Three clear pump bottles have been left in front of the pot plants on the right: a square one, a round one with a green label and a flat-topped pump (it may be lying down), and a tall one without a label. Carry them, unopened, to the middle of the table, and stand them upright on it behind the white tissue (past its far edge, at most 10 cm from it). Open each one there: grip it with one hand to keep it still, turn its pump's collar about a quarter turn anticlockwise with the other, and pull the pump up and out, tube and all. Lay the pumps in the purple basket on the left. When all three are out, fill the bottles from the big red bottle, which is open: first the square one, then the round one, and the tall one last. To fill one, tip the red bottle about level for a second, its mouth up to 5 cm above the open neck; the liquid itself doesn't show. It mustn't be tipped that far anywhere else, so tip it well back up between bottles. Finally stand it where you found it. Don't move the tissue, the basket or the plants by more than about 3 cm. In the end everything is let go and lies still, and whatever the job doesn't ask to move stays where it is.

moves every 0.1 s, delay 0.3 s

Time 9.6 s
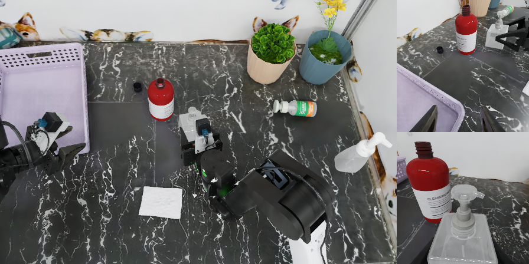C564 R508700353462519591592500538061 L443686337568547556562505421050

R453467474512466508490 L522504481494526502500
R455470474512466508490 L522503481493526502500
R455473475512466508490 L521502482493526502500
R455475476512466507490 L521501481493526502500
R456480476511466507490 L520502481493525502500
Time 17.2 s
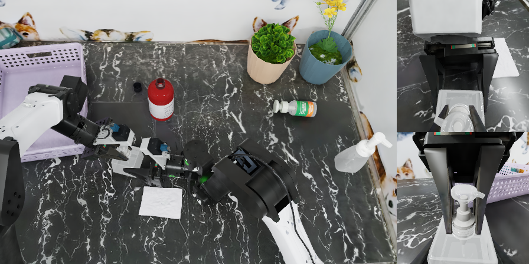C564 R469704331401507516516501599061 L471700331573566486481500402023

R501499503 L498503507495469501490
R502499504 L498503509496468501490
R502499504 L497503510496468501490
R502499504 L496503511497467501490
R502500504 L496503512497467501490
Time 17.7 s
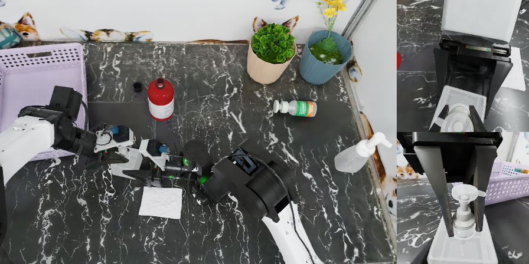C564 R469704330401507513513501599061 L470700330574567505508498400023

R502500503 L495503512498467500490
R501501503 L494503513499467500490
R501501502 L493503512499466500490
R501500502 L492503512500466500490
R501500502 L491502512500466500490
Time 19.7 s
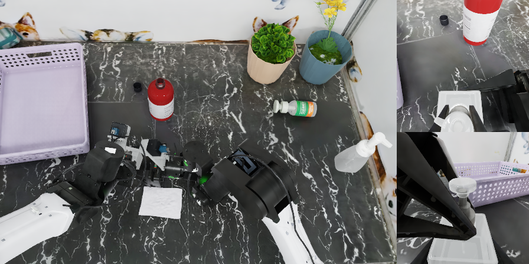C564 R469704330401507515515501599061 L469698333519564574597500476023

L503457503499500500490
L502453502498500501490
L501454501
R499501498 L500458500
L499473500
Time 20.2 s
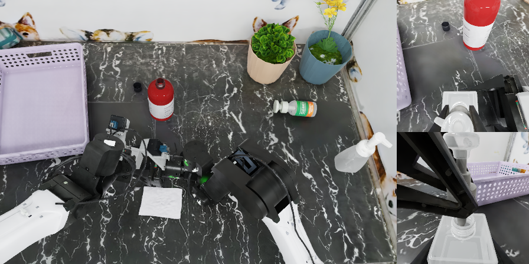C564 R469704330401507515515501599061 L470689333518566573597500476023

L500484501
L500491503
L502490505
L503488507504500498490
L504486508504500497490
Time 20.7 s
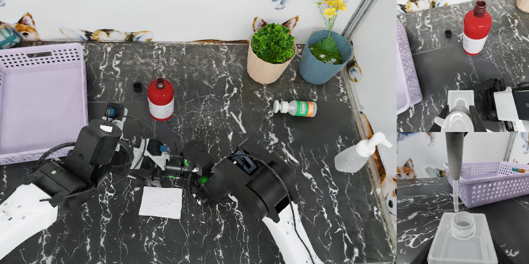C564 R469704330401507515515501599061 L469679332517569571597501476023

L504487508504500497490
L504488508504500497490
L502493506503500498490
L501497503
L501499502
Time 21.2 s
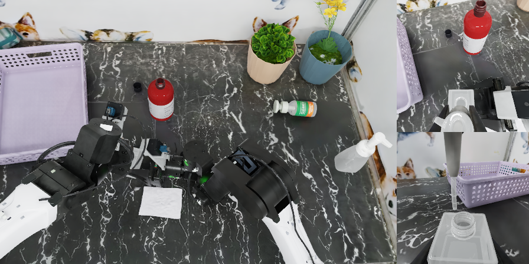C564 R469704330401507515515501599061 L470678332517568571597501476023

hold
hold
hold
hold
L500502499
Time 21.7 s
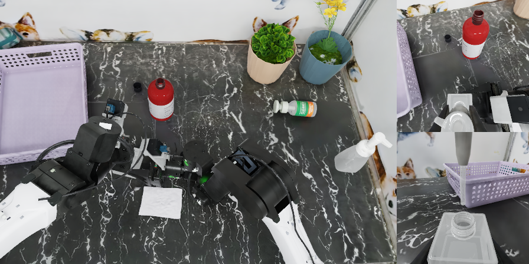C564 R469704330401507515515501599061 L470676333518566573597500476023

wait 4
R500498500500500500532 L499500498498500501490
R500496500500500500532 L498498496497501501490
R501493500500500500528 L494496497494501500490
R501482500504499503500 L491495499492502499490
R509473498507498504500 L482494503488501498490
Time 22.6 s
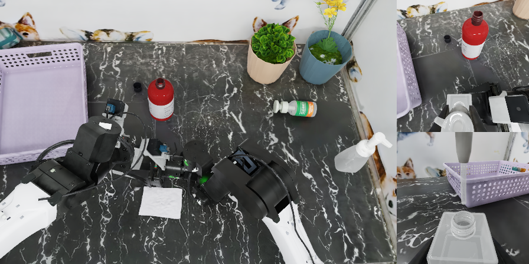C564 R469705330402509515515503599077 L470676333519566572597500475023

R517469495508498505500 L476496504485501498490
R530472495506497501500 L471500506482501497490
R537475497506496497500 L468505506480501497490
R540475501506496494500 L470509504480501497490
R540475503508495491500 L474510502481502497490
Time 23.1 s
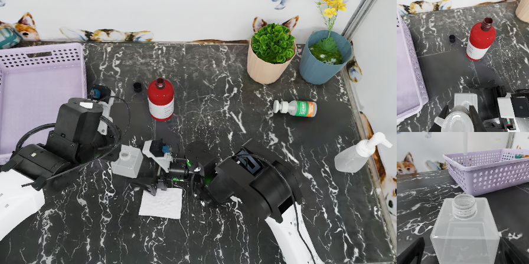C564 R473708329402515514515508598092 L464671337520571568597493478023

R533475503510494492500 L481510499483503497490
R533475505510494491500 L480510500483502496490
R535479506510494489500 L476510503482500495490
R525480503509494492500 L482509501485500496490
R526478506510494491500 L481511501484500495490
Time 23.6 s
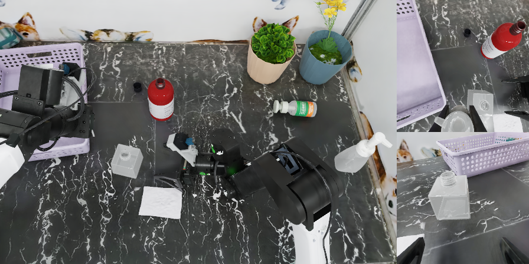C564 R492706332406531514518510598092 L449671343521581555598485484023

R527476509511493490500 L479512501483500494490
R532472514512493488500 L476513505482499493490
R537470518512493487500 L473516506481497492490
R526474512511493491500 L485515498484499493490
R526479510510493489500 L490516496485500493490
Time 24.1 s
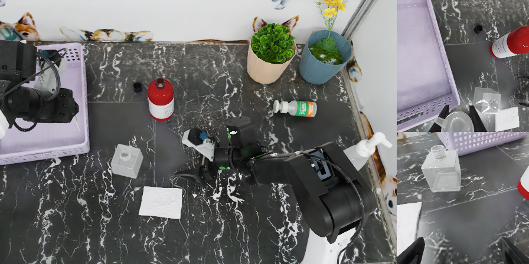C564 R505708334412547512519510598092 L439671349524586545597478491023

R531482511510493486500 L490516496485500492490
R529478515511494487500 L491515498486500493490
R533476521512495486500 L489518499486498492490
R536478520511494485500 L491519496485498492490
R537479520511494483500 L492518497485498491490
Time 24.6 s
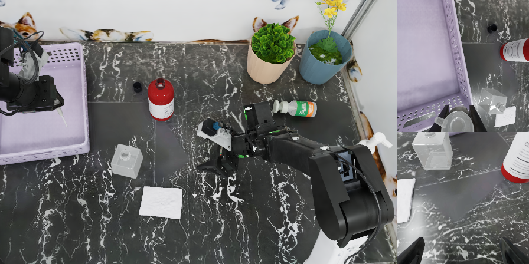C564 R518706338421561509517508598092 L430675354528589535596471499023

R540481523510494483500 L493519497485498491490
R541486521509495482500 L495520495485498491490
R541490521507495482500 L496520494485498491490
R541491521506495481500 L499519494485498490490
R542490523506495481500 L500519493485497490490
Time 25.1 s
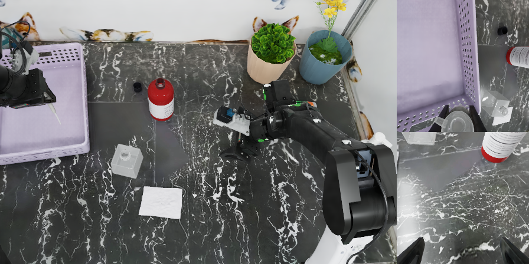C564 R533701345435575511517501599092 L424680358533591527593464508023

R541490523506495481500 L502520492485497489490
R543490523506495481500 L504520491485496489490
R543490523506495481500 L505520491484496489490
R542490523506496481500 L506519490485496489490
R543490524505496481500 L508520490485496488490
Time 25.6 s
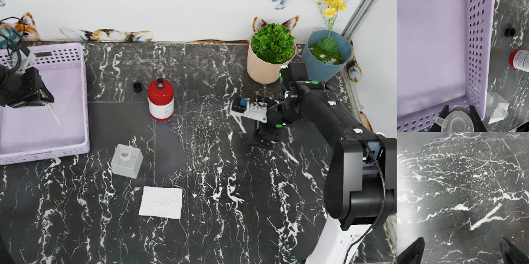C564 R551701354455589510515496599092 L421686360539590519589458515023

R544489525505496480500 L509521489485496488490
R543489525505496481500 L509521491486495488490
R544489524504496480500 L510524491486496489490
R543489523504496481500 L509526491487496490490
R539489523504496483500 L509525491488496491490
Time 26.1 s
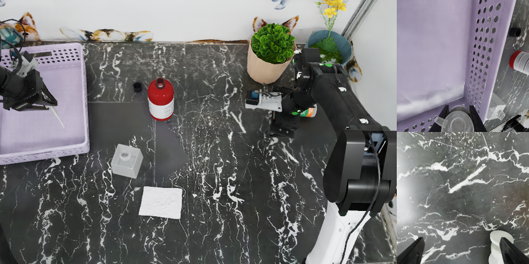C564 R566701360474596510514493599092 L422692361546588513585452522023

R530490518504496487500 L508520491489497492490
R524489518505496489500 L506521490490498493490
R519489518505496491500 L506523489491498494490
R517488521506496492500 L505524489491498495490
R516489520507496494500 L505523488491498495490
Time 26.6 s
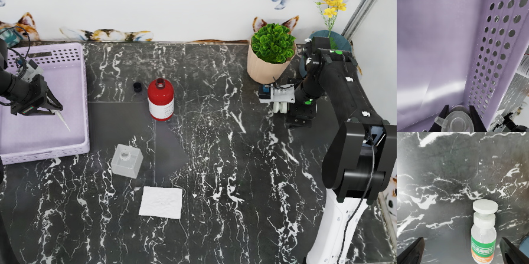C564 R580701367495600508512492599092 L423699362551585508581449527023

R514489518507497495500 L504520489492498496490
R510489515506497496500 L505517488491499496490
R508488517507496496500 L505517487491499495490
R508488517507496496500 L505517487491499495490
R509489517507496496500 L505518487491499496490
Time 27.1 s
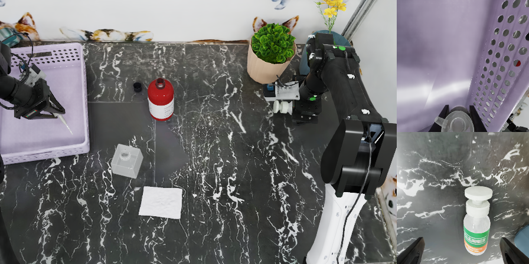C564 R585701369501600509512491599092 L423703362552585508581448528023

R510489518507497496500 L505519486490498495490
R508489516506497497500 L505518485490498495490
R506489515506497497500 L505516485490499495490
R504489513506497498500 L505513486491499496490
R503489512506496498500 L505512487491499496490
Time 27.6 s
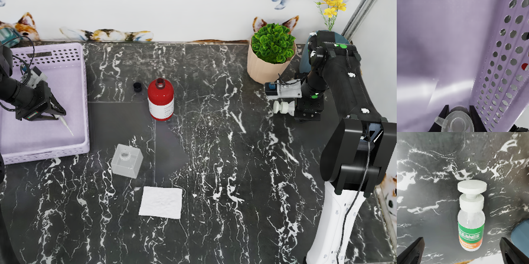C564 R587701371504599509511490599092 L423706362552585508581448528023

R502489512506496499500 L505511487491498496490
R502489513507496499500 L505511486491498496490
R502490512506497499500 L505510487492499496490
R501492509505498499500 L504506489494499497490
R501493507504499499500 L502502493496499498490
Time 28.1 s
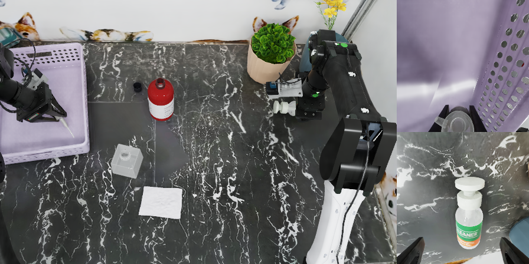C564 R588700372505599510510490599092 L423707361552585506580448529023

R500495505 L501499496
R500496503 L500498499
R500496502
R500497500
R499498500
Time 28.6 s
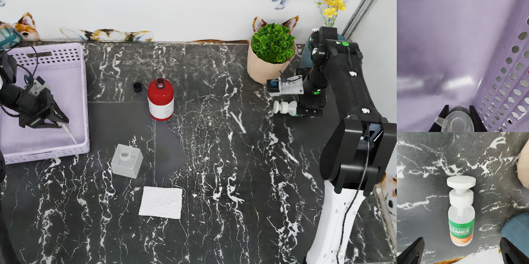C564 R589699375505599514508486599092 L425710358555583501578448534023

R499498500 L500498501
R499498499 L500498501
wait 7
R501506504502500500479 L500499501501501500517
R502513509503500500479 L500499501501501500517
R502521507502500501488 L500499501501500500515
R502524505
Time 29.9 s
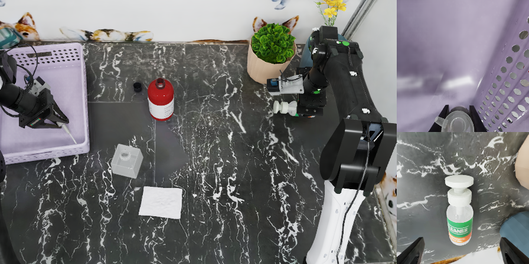C564 R589698375506599514508485599088 L425710358555583501578448534024

R502526501499500501500
R502523500
R501521500
R500521499497500501500
R500522498496500501500
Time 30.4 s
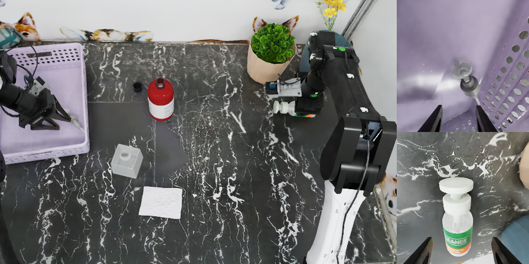C564 R589703376506598516508483598072 L425710358555583501578448534039

R500522498496500501500
R500525498496500501500
R500527497496500501500
R500527496495500501500
R500526494494500501500
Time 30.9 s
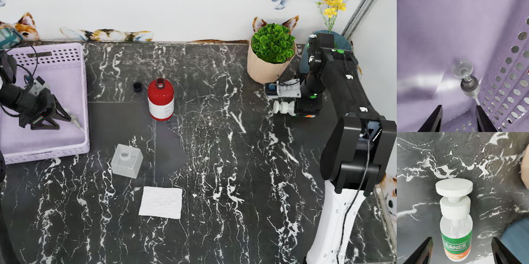C564 R589705377506598518508482598072 L425710358555583502578448534039

R500524495495500501500
R500524495495500501500
R500524495495500501500
R500523495495500501500
R500521495495500501500
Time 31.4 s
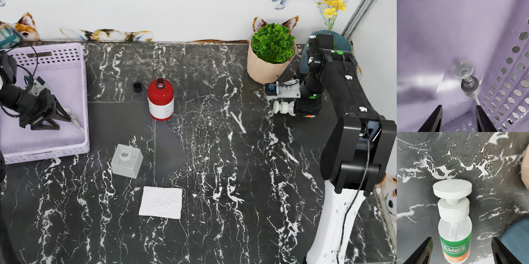C564 R590706377506598518508481598072 L425710358555583502578448534039

R500514496496500501500
R500506498
hold
R500497501
R499497501
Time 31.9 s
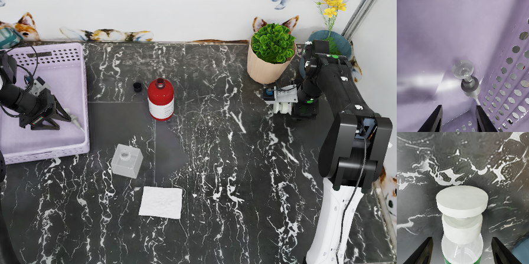C564 R590712376506599514508486599072 L425710358555583502578448534039

R499497501
R499497501
R499497501
R499497501
R499497501
R499497501
R500497501
R500497501501500500460
R500497501501500500460
R500498501501500500460
R500498500500500500460
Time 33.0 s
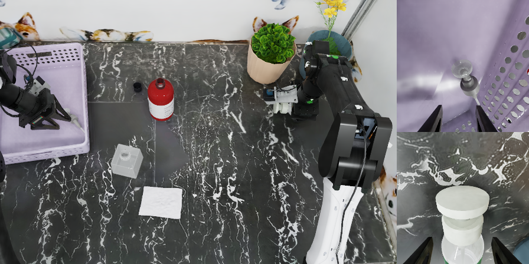C564 R590712376505599514508486599063 L425709358555583502578447534039

R500498500500500500460
R500498500500500500460
R500498500
R500498500
R500498501
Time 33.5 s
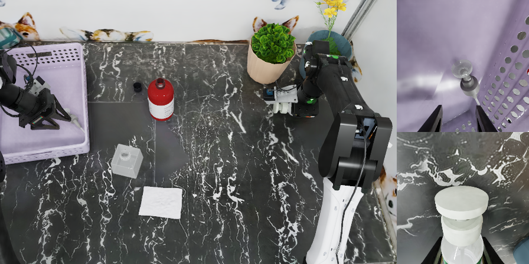C564 R590712376505599514508486599045 L425709358555583502578447534039

R500498501
R500498501
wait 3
R498490498500500501490 L500490497499501500522
R497481495498500502490 L501479495498501500522
R488473495500498506490 L499463495502503501512
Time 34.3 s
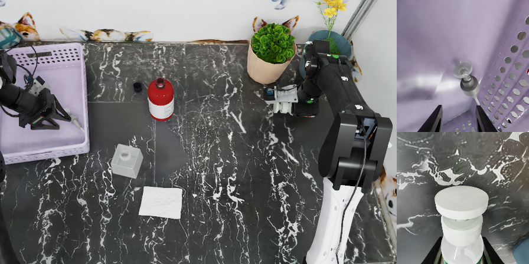C564 R590712376505599514508486599045 L425709358555583502578447534039

R480468497503497510490 L497449498508505503500
R468473490503496515490 L497451497514507504500
R459473486503495518490 L496459497517508505500
R458476484503495519490 L495474496516508505500
R454481482502494520490 L497487495517510506500
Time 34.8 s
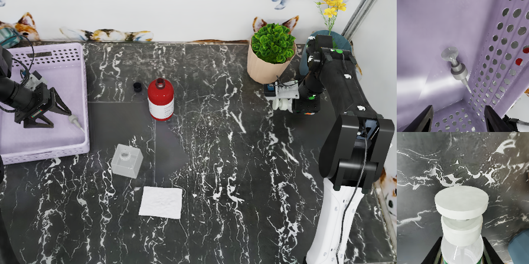C564 R587706376499599514508486599045 L425700357555583503579447531060

R450486481502493522490 L499494494518512506500
R454489483502494520490 L500495495517511506500
R453488484502494521490 L503491498519513506500
R451486485503493522490 L506490500521515507500
R455487487503494521490 L506493499518514506500
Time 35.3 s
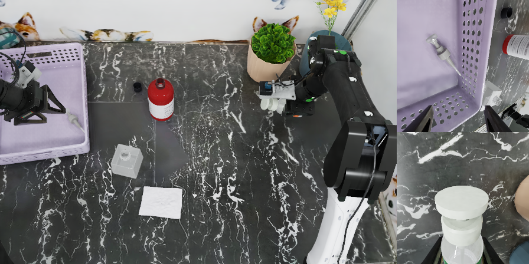C564 R574699369477596514507487599045 L426689352553584513583446514060

R452486485503494522490 L511494500518516505500
R451486484503494523490 L515495501518518505500
R455487485502494521490 L514497501516517504500
R453486484502494522490 L518496500517518503500
R451486484502494523490 L520495500518519503500
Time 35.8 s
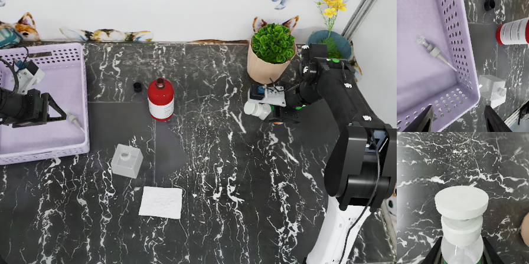C564 R558697362453587511503488599045 L429685347551583521586450489060

R456487484501495521490 L519496501516517502500
R453486483500495523490 L521495502516518502500
R452485483500495524490 L522495502517519501500
R457486483500496522490 L520497501515518501500
R455486483499495523490 L523497500515519500500
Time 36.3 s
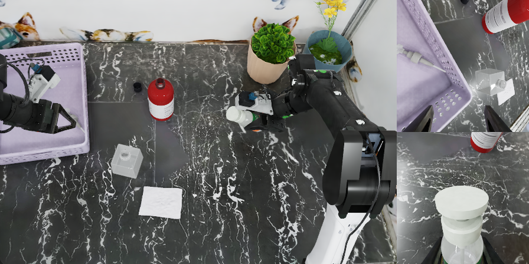C564 R545696356436577507498489599045 L435684345553582523583455468060

R453484483499495525490 L524497501516520499500
R458485485499496523490 L522497501515518499500
R456485483498495524490 L524497500515519499500
R454484484499495525490 L526497500516519498500
R459484486499495523490 L524498500515517498500
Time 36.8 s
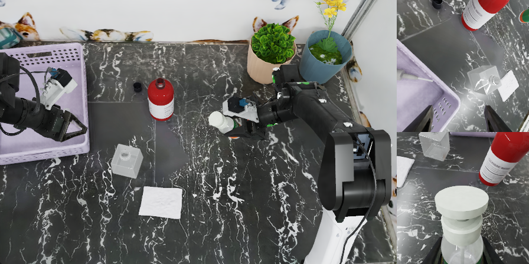C564 R529695349419558500494492600045 L444684342558578522573462443060

R458485483498494523490 L526498499515519497500
R457484483498494524490 L527498499516520496500
R464487484498495521490 L524498501514518497500
R466488483498494519490 L527499498515519496500
R468486486499494518490 L530499498516521495500
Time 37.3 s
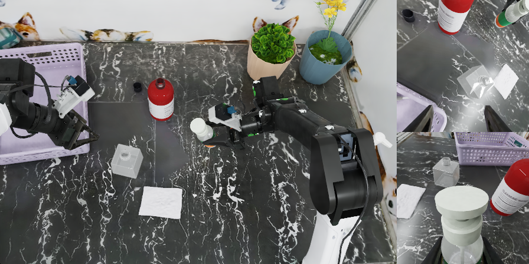C564 R517694344409541494491495599045 L451683340563575520561469427060

R470488485499494517490 L535501495517524493500
R471492483498494516490 L537501495517526492500
R475494485498494515490 L538503494516526491500
R478497486498495514490 L538506494515527490500
R481500487497495513490 L538511493513527490500
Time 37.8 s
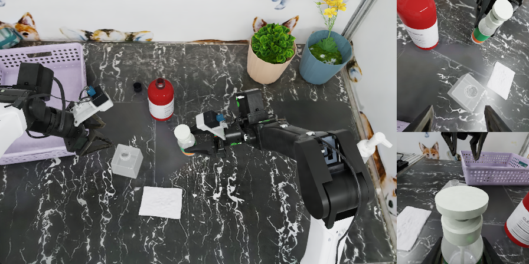C564 R504693337403523488487497599045 L463683336572568514537480409060

R483500485498495511490 L537512494512526489500
R488498488500496509490 L527507498510519491500
R489502487500496507490 L524504501509516492500
R491508487500496506490 L522503502508514492500
R491515486498496505490 L523505502506513493500
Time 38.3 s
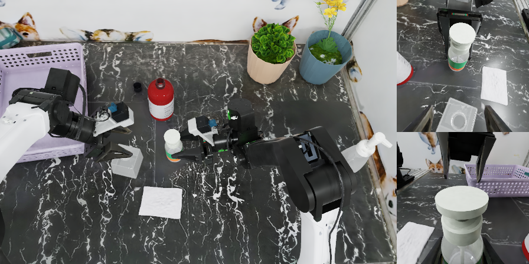C564 R497694335402511485485500599045 L475686332579561500509489401060

R493517487498497503490 L519507501504511494500
R496514489499498502490 L515506502503508495500
R498511490 L511505503502506496500
R499512491 L510505503501505497500
R498515490 L510506503501505497500
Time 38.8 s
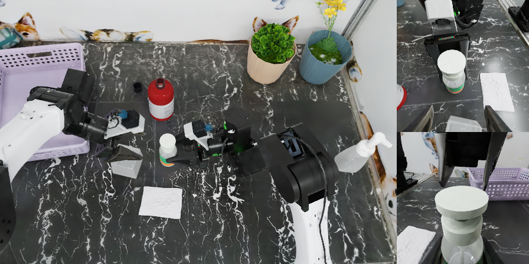C564 R494697333402505482482501598045 L482686331583556493494497400060

R498516490499498501490 L510506502500505497500
R498514491 L509506502500505497500
R498510491 L508506502500504497500
R498506492 L507505502499503498500
R498504493 L506505502499503498500
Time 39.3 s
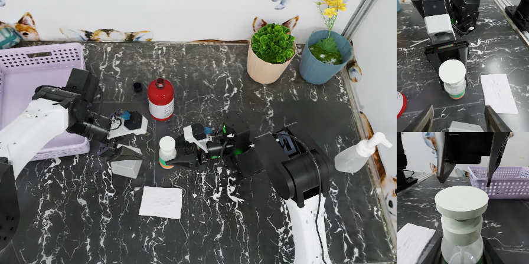C564 R494701332402504482482502598045 L484686332583555491489500401060

R498505493 L506505502499502498500
R498505493 L505506503499502498500
R499505493 L504506502
R499504495 L503503502
R500504496 L502499501
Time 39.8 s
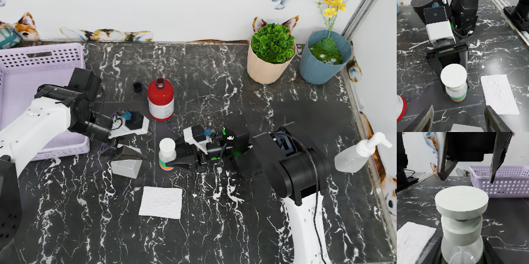C564 R494701332402504481481501598045 L485687332584554489488500401060

R501504497 L501498501
R501504497
R501504498
R500504499497500499490
R500504499497500499490
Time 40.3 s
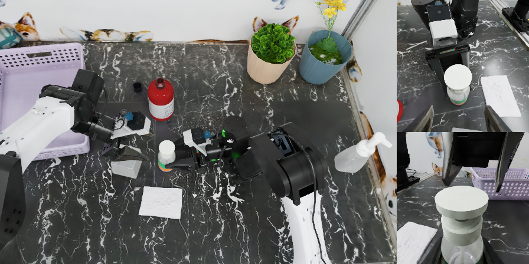C564 R493701331402503480480499598045 L485688332584553488486499401060

R500504499497500499490
R500504499
R500504499
R500504499
R500503499
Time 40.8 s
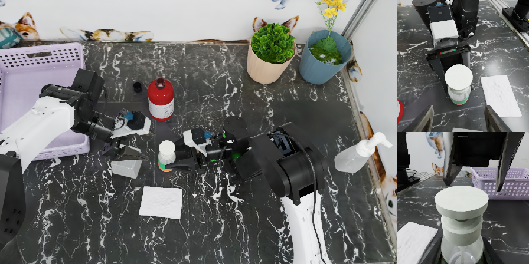C564 R493701331402503480480499598045 L485688332584553488486500401060

R500503499
R500503499
R500503499
R500503499
R500503499
R500503500 L507504503501499500500
R500502500 L514507505501498500500
R500501500500500500490 L520511502
L520516498
L517518496497499501500
R500500501 L512517498497499502500
L509516498497499502500
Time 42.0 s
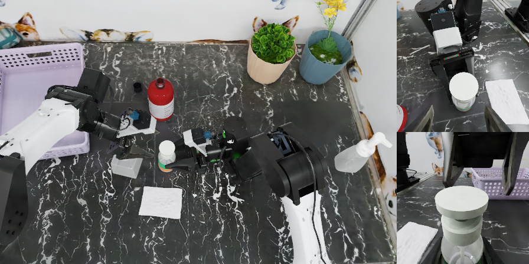C564 R493701331402503481480500598045 L491689333585552489486503401060

L507516497497499502500
L506516496497499503500
L506516496497499503500
R500499501 L506517495497499503500
L505517495497499503500
